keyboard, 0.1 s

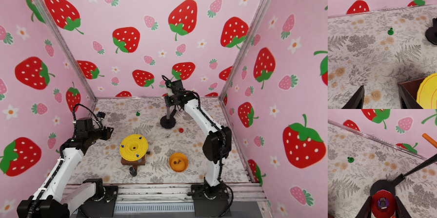R 29 631 605, -30 69 66, 91 0 42, 34. L -338 697 427, 18 67 72, 98 -2 -22, 51. Camera 898, -1 77 64, 100 1 0

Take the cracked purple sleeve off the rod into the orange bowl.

R> r5 x6 L> d9 r2 w4 e1 x4
